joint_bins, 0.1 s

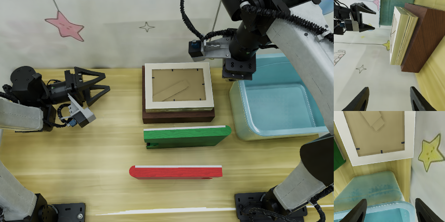R joints 21 109 110 -87 3 -63, 347 -188 195, 10 -2 -100, 99 -12 10, 70. L joints 0 116 37 70 77 91, 352 149 111, 22 -97 -3, -14 0 -99, 60. Camera 57 6 721, 32 -5 -95, -5 -100 3

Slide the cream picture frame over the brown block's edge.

128 129 128 128 128 127 191 127 130 130 126 129 131 161
